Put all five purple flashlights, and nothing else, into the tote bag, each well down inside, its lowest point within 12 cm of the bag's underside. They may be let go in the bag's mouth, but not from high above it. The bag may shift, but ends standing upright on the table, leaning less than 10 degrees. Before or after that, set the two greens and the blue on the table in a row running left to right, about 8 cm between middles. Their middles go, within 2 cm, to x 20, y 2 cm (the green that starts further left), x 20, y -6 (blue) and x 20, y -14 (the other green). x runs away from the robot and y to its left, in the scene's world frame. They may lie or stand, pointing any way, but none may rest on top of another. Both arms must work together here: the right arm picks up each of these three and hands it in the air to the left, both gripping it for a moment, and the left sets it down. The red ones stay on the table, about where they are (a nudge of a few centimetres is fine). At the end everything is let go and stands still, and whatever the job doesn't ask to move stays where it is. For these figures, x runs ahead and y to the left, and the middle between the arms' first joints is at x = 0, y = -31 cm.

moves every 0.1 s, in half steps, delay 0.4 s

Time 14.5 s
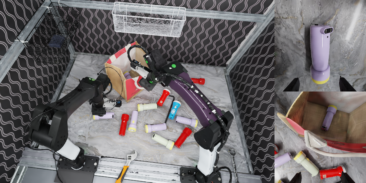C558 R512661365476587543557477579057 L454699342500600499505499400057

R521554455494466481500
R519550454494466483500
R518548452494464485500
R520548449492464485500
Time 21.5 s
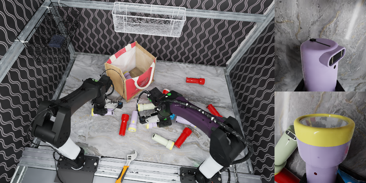C558 R532700325504600503485498599036 L455703342498600497503497400036

L500484504
hold
hold
hold
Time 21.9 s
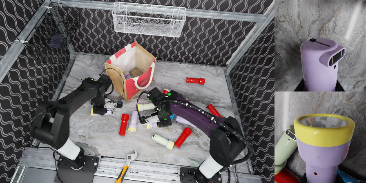C558 R532700325504600503485498599036 L455700342499600498503498400036

hold
hold
R494476517507510505490
R488450532511520509490
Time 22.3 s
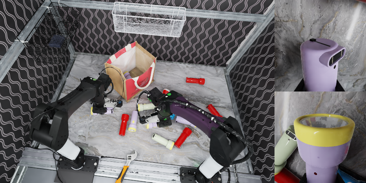C558 R532700325504600503485498599036 L455699342499600499503499400036

R484438538513524511490
R487430540514530513490
R490430537514532513490
R492432533512532513490
R489430540512534515490
R487430542512536517490
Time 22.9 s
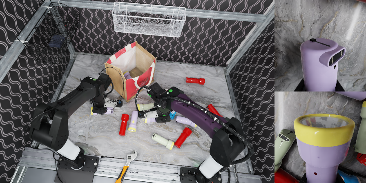C558 R530694329500600508490492599036 L455699342499600499503499400036

R487434544512534515490
R485440546510534517490
R484446550508534517490
R484452550508534515490
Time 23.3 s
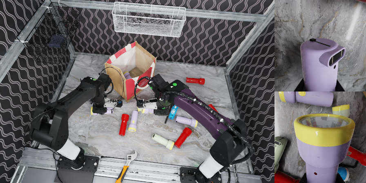C558 R526681337493598518506482598036 L455699342499600499503499400036

R480450557508534517490
R479448559508534519490
R479452559508532519490
R479454561509532521490
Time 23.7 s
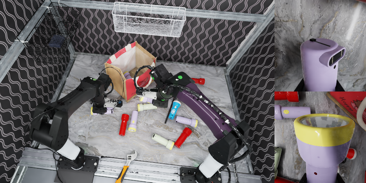C558 R524669345487595527522476595036 L455699342499600499503499400036

R475454563509532521490
R479462559508528519490
R475464563509528521490
R476466567509530523490
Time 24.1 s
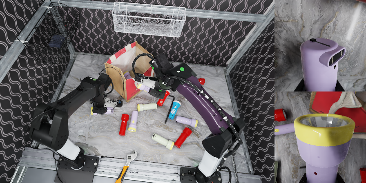C558 R520659353482592535537473589036 L456699342499600499503499400036

R475468565509528523490
R472470570513528527490
R470472574515526528490
R472476570515522526490
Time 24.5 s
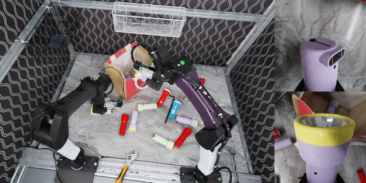C558 R516652362478588542550473582036 L456699342499600499503499400036

R463476583520524532490
R458478589522524536490
R447488599525524537490
R442498607523524540490
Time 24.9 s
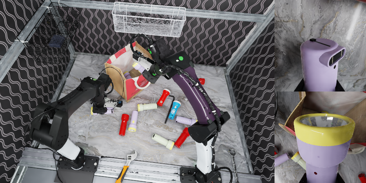C558 R513648369474584548560475576036 L456699342499600499503499400036

R442508605521524538490
R443524597514524537490
R444530591512522535490
R447526583512522535490
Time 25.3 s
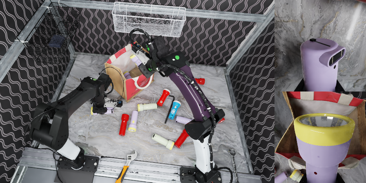C558 R508646379469576557571479567036 L456699342499600499503499400036

R448532575512520535490
R452536568514520537490
R464524555513514529522
R473504541515510522522
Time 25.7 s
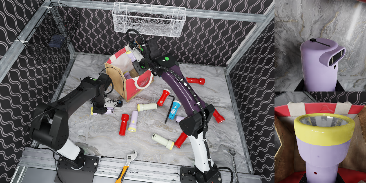C558 R501654391466571561579487560036 L456699342499600499503499400036

R478472535518506518519
R485478526514506514500
R497480510509502505500
R508474497506500499500
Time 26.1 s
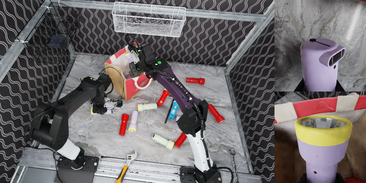C558 R497664396464569562584495554038 L456699342499600499503499400036

R528464479503496490500 L508478501504496500490
R546450460500492482500 L516456502506494497490
R554436449501490478500 L520442502508490497490
R557428451504490479500 L524428499509486495490
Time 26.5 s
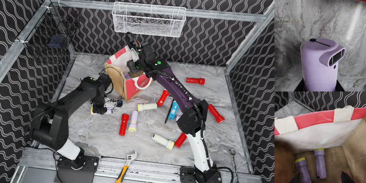C558 R496661399462564566585497552057 L456699342499600499503499400036

R558432459504492481500 L524418495509482495490
R556446463504492481500 L524408495509480493490
R543464475503494488500 L515430492507484495490
R543476473500494486500 L513432492505482495490
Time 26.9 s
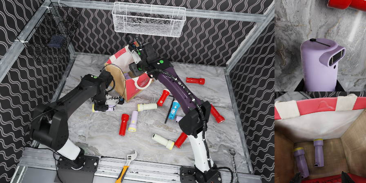C558 R500660393465571561582491557057 L459694345501600503504503400036

R545482471500494486500 L517432494505482493490
R550488464498494482500 L525416503507480491490
R541488473501496488500 L518440502505482493490
R543490475500494486500 L519448504501482494490
